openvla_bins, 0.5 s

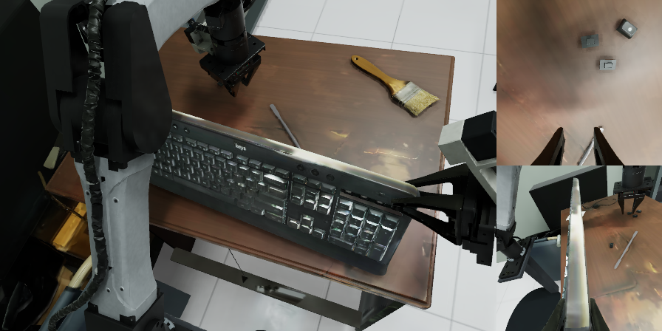R 183 37 406, -80 -9 59, 47 -70 54, 23. L -18 -152 667, 10 43 90, 69 -68 25, 30. Camera 570, -17 -46 -87

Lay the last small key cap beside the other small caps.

128 128 128 128 128 128 33 156 191 96 105 153 120 86
